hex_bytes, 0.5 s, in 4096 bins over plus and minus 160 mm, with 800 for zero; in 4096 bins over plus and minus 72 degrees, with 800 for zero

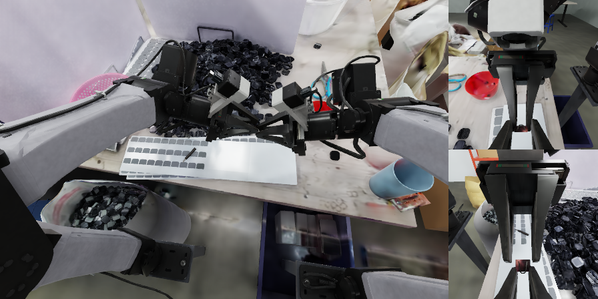R 52 380 229, -94 31 13, 15 2 99, 14. L 30 357 232, 94 30 -15, -15 -1 -99, 22. Camera 553, -7 90 44, 100 8 0

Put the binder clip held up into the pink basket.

7FB8038007FE7FC800DF5800800800800800800C1E
